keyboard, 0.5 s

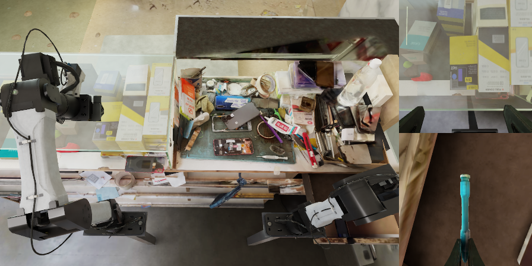R 587 908 238, 33 87 37, 30 28 -91, 9. L -327 588 388, 1 89 46, 100 -1 0, 92. Camera 887, 1 88 47, 100 -1 0

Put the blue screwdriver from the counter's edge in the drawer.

R> d38 f48 w20 i2 e9 j1 x9
